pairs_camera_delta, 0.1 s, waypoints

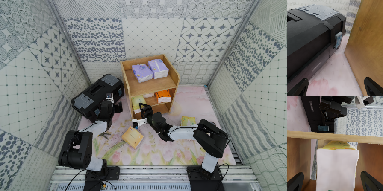R -14 93 840, -57 -54 61, -9 -70 -71, 90. L -216 58 923, 2 -42 91, 100 -6 -5, 91. Camera 900, 0 -64 -77

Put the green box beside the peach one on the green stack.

R: position x=-2 y=-1 z=-2 rotation rx=+0.3 ry=-0.4 rz=-0.1 grip=+1 | L: position x=+0 y=+0 z=+1 rotation rx=+0.1 ry=+0.0 rz=-0.1
